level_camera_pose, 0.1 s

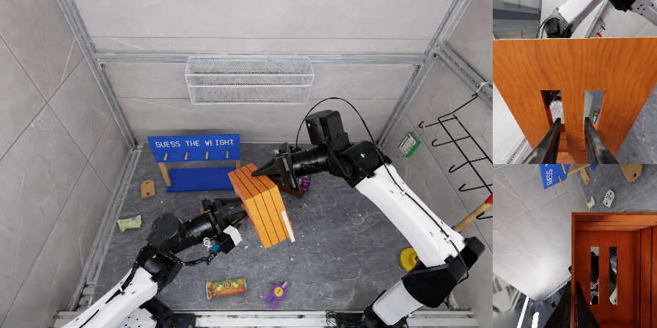R 31 499 383, -93 38 -1, 34 82 -47, 3. L 0 552 327, 90 -18 41, 36 82 -45, 30. Camera 891, 1 77 64, 100 -1 0
R508625346407538499534582453003 L500638332590482541536582455030

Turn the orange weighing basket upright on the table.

R508624345407538498534582453000 L500639332590483541536581455035
